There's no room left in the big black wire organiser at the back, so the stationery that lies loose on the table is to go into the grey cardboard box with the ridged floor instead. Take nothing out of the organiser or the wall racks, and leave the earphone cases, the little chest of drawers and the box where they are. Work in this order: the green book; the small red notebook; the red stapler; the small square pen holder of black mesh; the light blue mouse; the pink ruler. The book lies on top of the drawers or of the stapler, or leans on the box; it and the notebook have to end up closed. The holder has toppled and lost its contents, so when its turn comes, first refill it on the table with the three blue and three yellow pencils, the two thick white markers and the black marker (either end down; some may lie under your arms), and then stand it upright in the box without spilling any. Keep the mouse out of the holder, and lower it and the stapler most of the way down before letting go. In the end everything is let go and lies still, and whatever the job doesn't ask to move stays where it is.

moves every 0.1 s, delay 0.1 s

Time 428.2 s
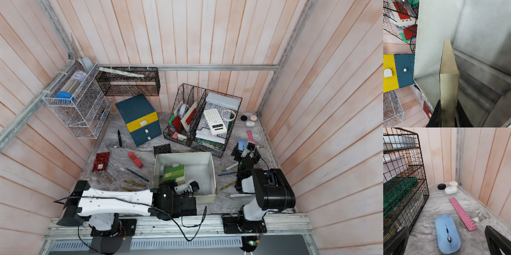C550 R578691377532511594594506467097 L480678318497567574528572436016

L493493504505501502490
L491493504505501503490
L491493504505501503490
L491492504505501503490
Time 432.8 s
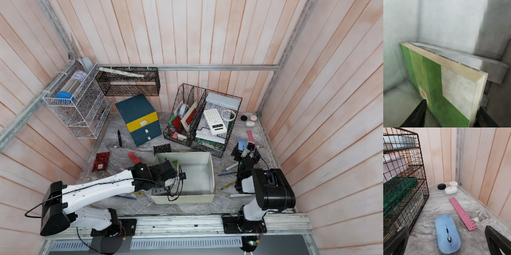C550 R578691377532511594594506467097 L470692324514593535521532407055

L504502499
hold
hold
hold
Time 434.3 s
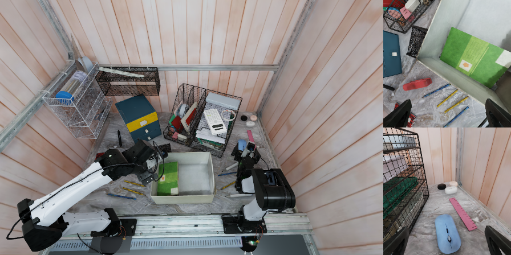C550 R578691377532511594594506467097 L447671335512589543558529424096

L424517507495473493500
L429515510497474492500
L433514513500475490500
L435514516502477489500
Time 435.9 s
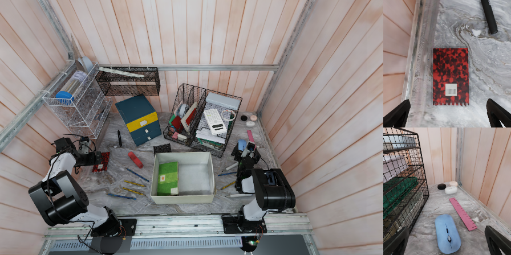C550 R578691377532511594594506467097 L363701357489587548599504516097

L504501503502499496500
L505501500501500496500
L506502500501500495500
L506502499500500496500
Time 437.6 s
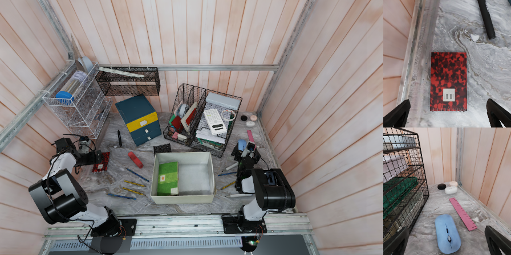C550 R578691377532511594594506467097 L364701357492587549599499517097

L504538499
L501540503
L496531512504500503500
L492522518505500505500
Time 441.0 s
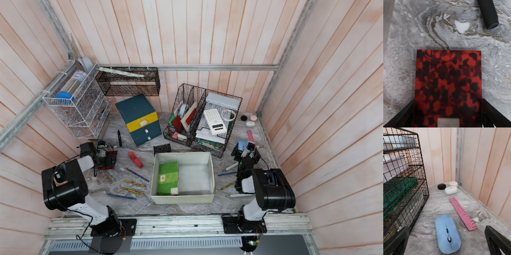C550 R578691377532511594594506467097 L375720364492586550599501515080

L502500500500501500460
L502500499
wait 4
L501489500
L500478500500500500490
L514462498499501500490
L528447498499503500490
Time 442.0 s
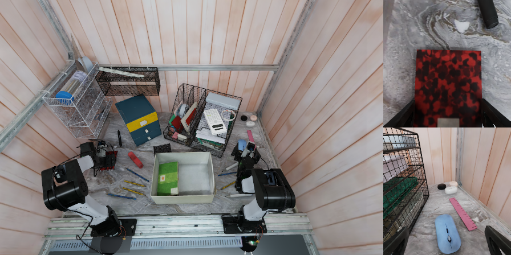C550 R578691377532511594594506467097 L376720363493588547599500515080

L547437501501504501490
L557435503501504501490
L563441500
L563446498499498499490
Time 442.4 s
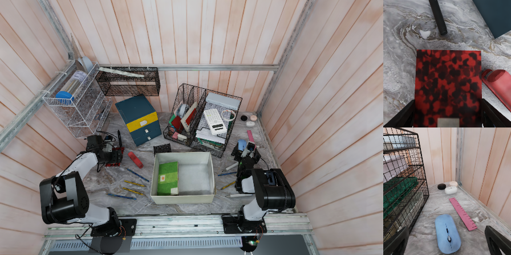C550 R578691377532511594594506467097 L395704364498589546600500506080

L558447499500494499490
L553445502501491499490
L550443503504488500490
L550442502506487501490
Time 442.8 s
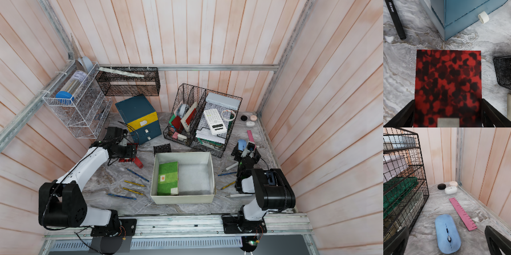C550 R578691377532511594594506467097 L415693364500590543600498504080

L553447496508488503490
L555451490508488504490
L556461481509490506490
L556467475510490507490
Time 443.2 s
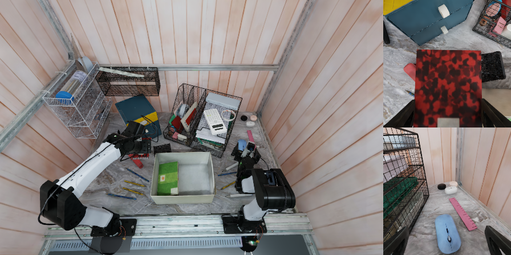C550 R578691377532511594594506467097 L441679362497588548600500507080

L552476467511491509490
L549481462511492509490
L545485460511489505490
L544488460510486500490
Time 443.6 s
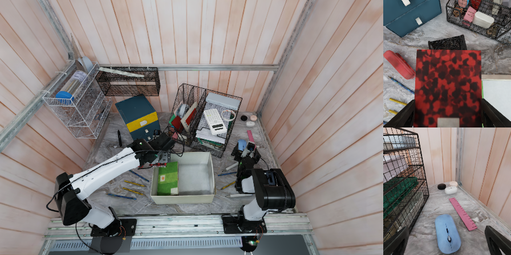C550 R578691377532511594594506467097 L464678348490585552599509505080

L535501465507483495490
L527515468503481492490
L512522479501482493490
L503524489500484495490
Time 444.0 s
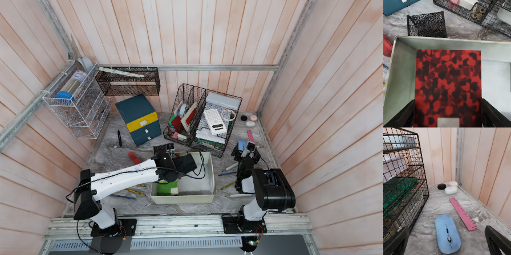C550 R578691377532511594594506467097 L478684335488585552598504517080

L497523499500488496490
L498520505500491495490
L498518508499493495490
L498517511499494495490
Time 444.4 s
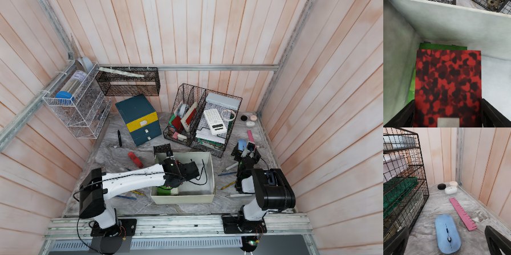C550 R578691377532511594594506467097 L477694334484586548596503527080

L499517510500495496490
L500518507500497497490
L502515505501499497490
L503513505502499497490
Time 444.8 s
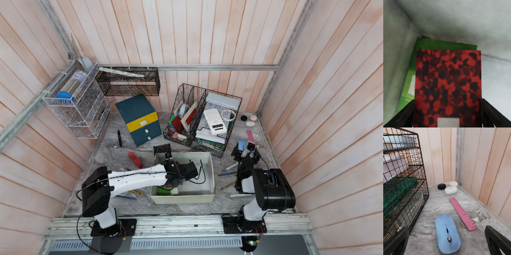C550 R578691377532511594594506467097 L476701335483587546595503530080

L503505506502499497490
L502499506
L500497505501500499514
L499496504501500500512
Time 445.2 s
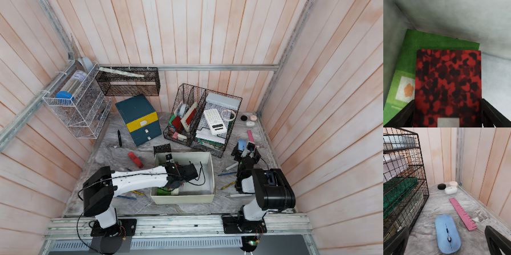C550 R578691377532511594594506467097 L477704335485587547595500530081

L498496504501500500511
L497495504
L498496504
L498496503
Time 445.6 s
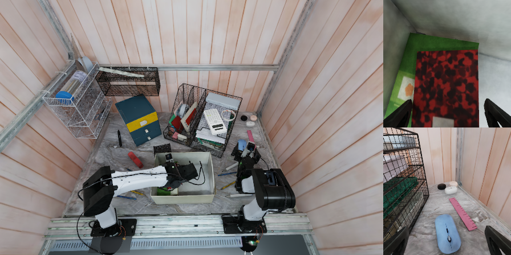C550 R578691377532511594594506467097 L477704336485587547595500531091

L500496501
L500496501
L500496501
L500496501
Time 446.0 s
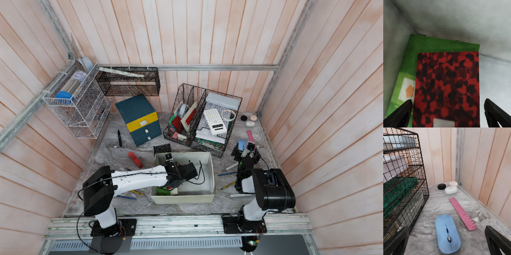C550 R578691377532511594594506467097 L477704336485587547595500531091

L500496501
L500496501
L500496501
L500496501
L500496501
L500496501
L500496501
L500497501
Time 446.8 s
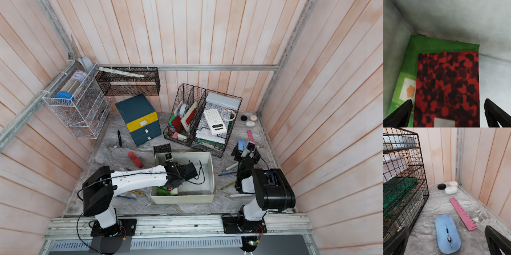C550 R578691377532511594594506467097 L476704336485587547595500531091

hold
hold
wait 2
L501489497
L502478494
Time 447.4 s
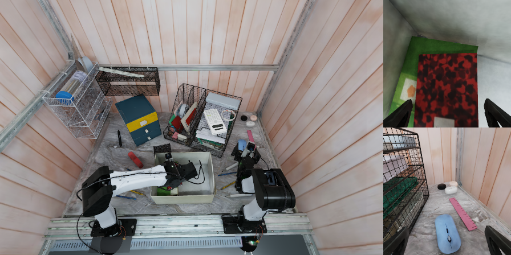C550 R578691377532511594594506467097 L476703336485587547595500531091

L507459496499498498500
L510447497498496498500
L497440506495492496469
L480442512490489496469
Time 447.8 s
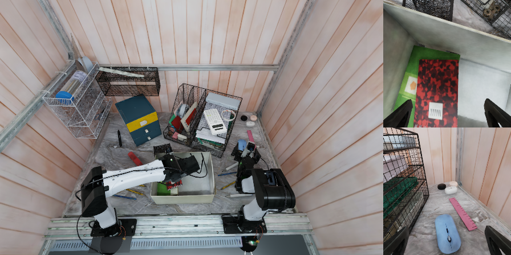C550 R578691377532511594594506467097 L481687339489586549594494532085

L450463518485485498483
L433478522483484498500
L425498519482485497500
L428507517482488495500
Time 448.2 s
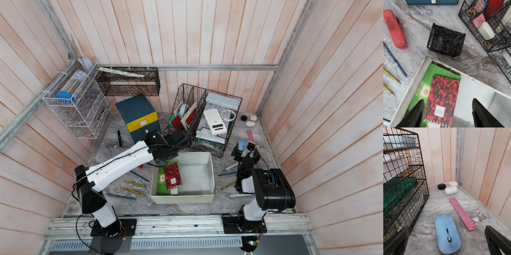C550 R578691377532511594594506467097 L462671351485591539584491554061

L433519516484490494500
L436530516484492494500
L442541516485494493500
L447546520488494492500
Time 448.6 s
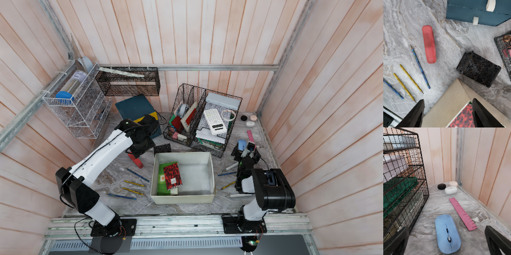C550 R578691377532511594594506467097 L434676357481596522572498569061

L459549520491497492500
L468551521493499492500
L483548518495501493500
L492544516496502494500
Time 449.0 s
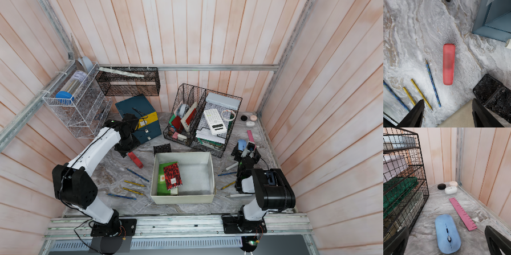C550 R578691377532511594594506467097 L419686361483597514566500575061

L502531511498503495500
L507521509499503495500
L508516506499502495500
L507515503498502496500
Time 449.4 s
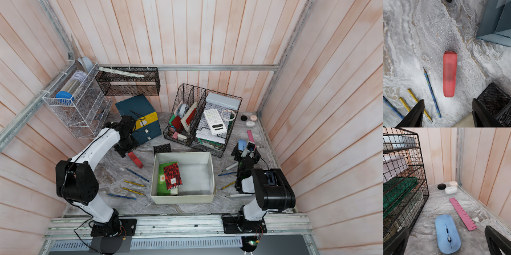C550 R578691377532511594594506467097 L416692364485598514567500574061

L507515501497501496500
L507515500497501496500
L506514500497500497500
L504509500
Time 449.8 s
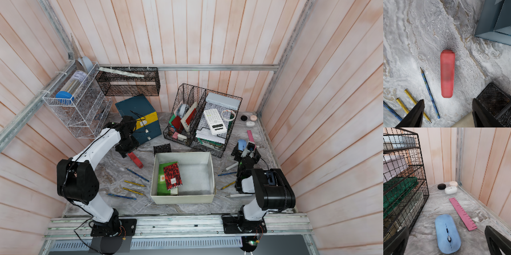C550 R578691377532511594594506467097 L417694364487598513568499574061

L502504501
hold
hold
hold
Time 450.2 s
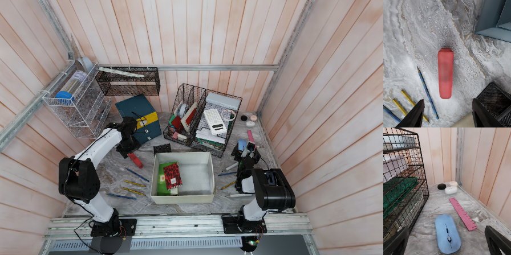C550 R578691377532511594594506467097 L418695364488599512568499573061

hold
L499511500
L499522500
L499536500
L499543503
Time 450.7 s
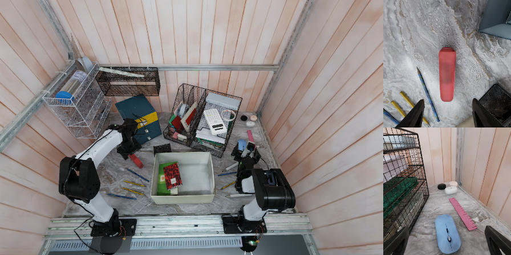C550 R578691377532511594594506467097 L418701362488599510568501573061

L499542507503499500500
L499537510505499500500
L499527513506499499500
L499521513505499499500
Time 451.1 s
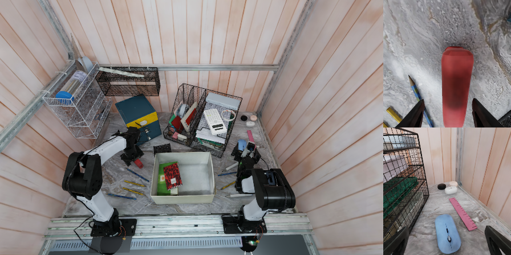C550 R578691377532511594594506467097 L417715361488599509568502574061

L499515512504499500500
L499513508503500500500
L499507505
L499503504
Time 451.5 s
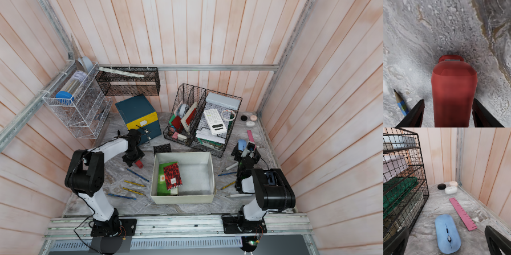C550 R578691377532511594594506467097 L417720363488599511567500574061

L499501504
L499500503
hold
hold
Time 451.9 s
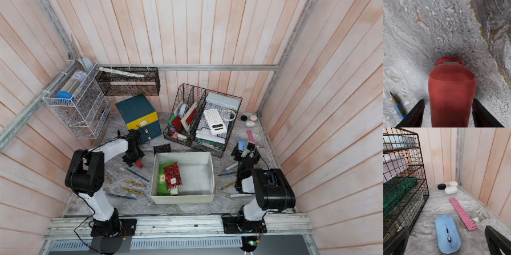C550 R578691377532511594594506467097 L417720364488599512567499574061

L500500500500500500460
L501500500500500500460
L501499500500500500460
L501500499500500500470
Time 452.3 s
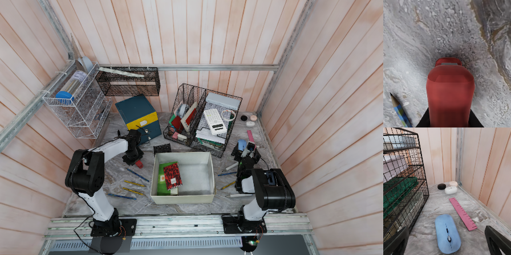C550 R578691377532511594594506467097 L417720364488599512567499574031

L501499500500500500471
L501499500500500500471
L500488500
L500477500
L505456496500505500490
L511436493502509499490
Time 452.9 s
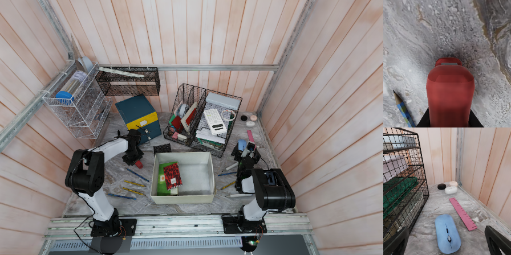C550 R578691377532511594594506467097 L417718363488599509567501574031

L522423487504519498490
L531419480504528498490
L537430476502534498490
L538441474500536499490
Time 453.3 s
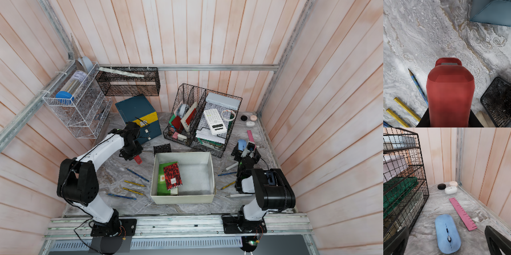C550 R578691377532511594594506467097 L425696361492598518581496558031

L537450474499537499490
L538452474500538500490
L539454475501538499490
L541455475502538499490
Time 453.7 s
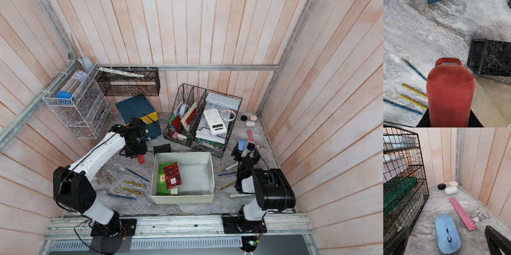C550 R578691377532511594594506467097 L437685355499599517597497525031

L542461475502537499490
L543466474502537499490
L544473472502537499490
L545479472502537499490
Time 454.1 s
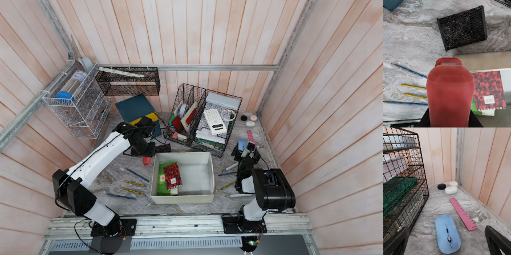C550 R578691377532511594594506467097 L450676349505598517599497487031

L546485472501537500490
L547489473501537500490
L547494473501537500490
L545498472501537499490
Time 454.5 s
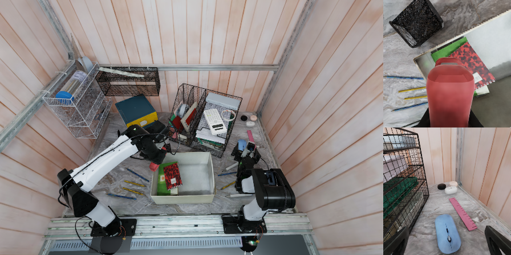C550 R578691377532511594594506467097 L463674341508599514590499456031

L542502472501536498490
L540504473502536497490
L534512475502536497490
L527520475502537497490
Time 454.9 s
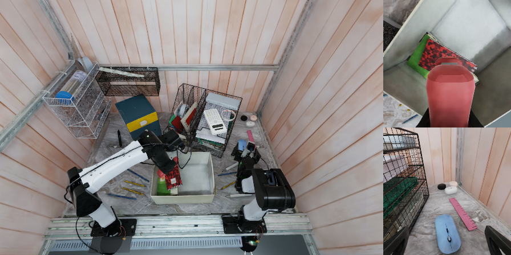C550 R578691377532511594594506467097 L476678332512599510565500424031

L514529478501533498490
L506529481502530497490
L503523488503522494490
L504514492504517492490
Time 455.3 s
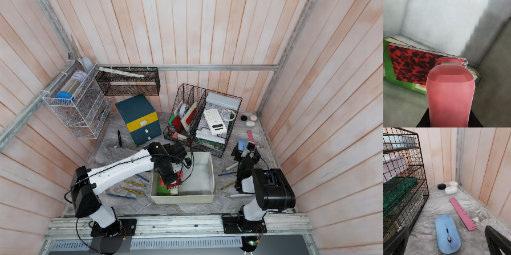C550 R578691377532511594594506467097 L475692325507600502541499409031

L508508497505512490490
L511508499504508490490
L511508500503505491490
L512506501503503492490
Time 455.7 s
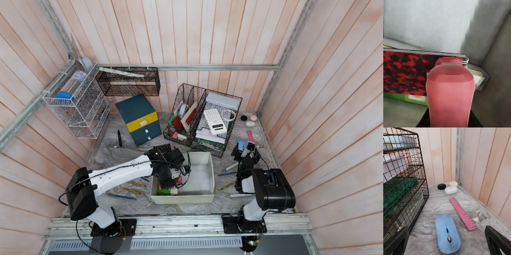C550 R578691377532511594594506467097 L474699324509600503533499406031

L511499501503503492490
L510495500503502493490
L508492499502502494514
L508491499502502495511
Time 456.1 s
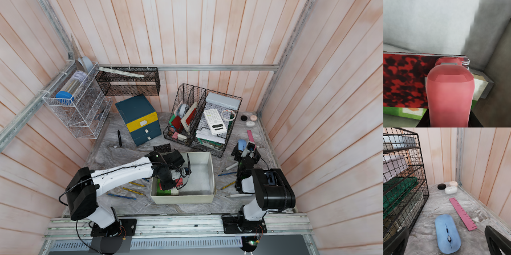C550 R578691377532511594594506467097 L475701324511599504532500405031

L507491499501502495509
L506491498501502495500
L506491498501501495500
L504493498501501496500
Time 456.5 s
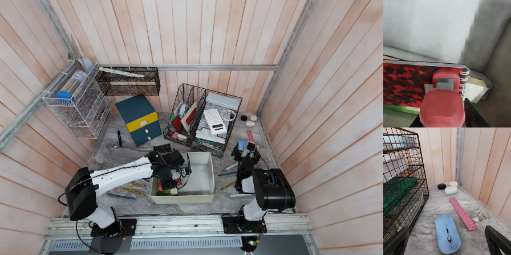C550 R578691377532511594594506467097 L476700325514599505532500405041

L503497498
L501501498
L500502498
L500502498
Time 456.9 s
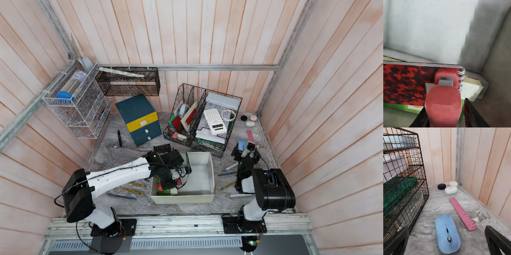C550 R578691377532511594594506467097 L477699324517598506531500405041

L500502498
L499502499
L499502499
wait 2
L499490500
L498479499
L495465503501500498500
L493454507502500495500
L480447519503500488540
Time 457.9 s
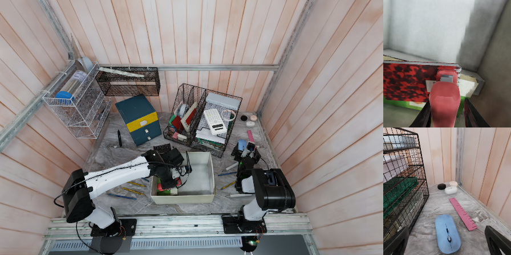C550 R578691377532511594594506467097 L477693324519598506530500405041

L468444530504500483540
L458450542505500477535
L457457544506503473514
L459471546508506470508
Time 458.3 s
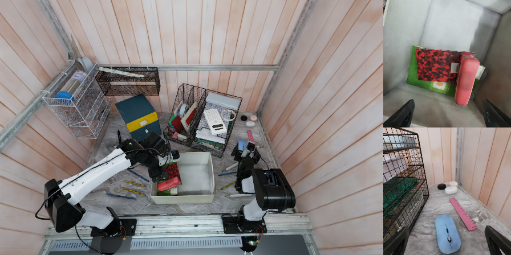C550 R578691377532511594594506467097 L463678337538592512536497407093

L462482546509509468500
L465495546511511467500
L467500548513512465500
L472513550515512465500
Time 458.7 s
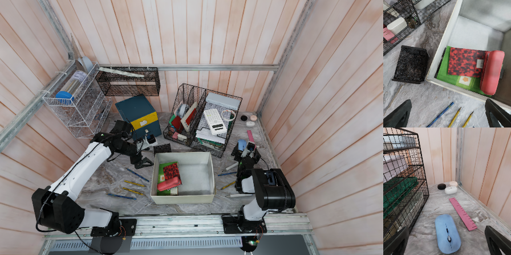C550 R578691377532511594594506467097 L448676350559579517537493407094

L474521550517511465500
L484526544518509468500
L490527540519507472500
L500520530517505479500
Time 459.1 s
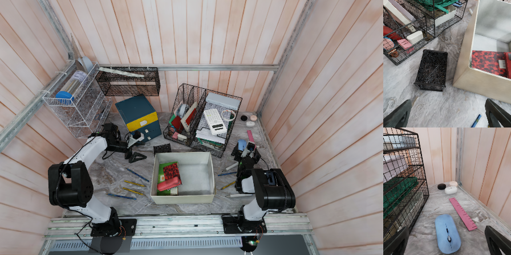C550 R578691377532511594594506467097 L438689365583552520529491405094

L503514524515504484500
L502503517511502490500
L500498512508501493500
L499497507504500495500
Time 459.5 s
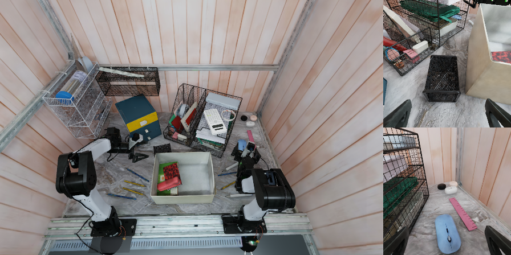C550 R578691377532511594594506467097 L439693370588541523526499403094

L499499504502500496500
L498500502500500497500
L498500501499500497500
L498501501
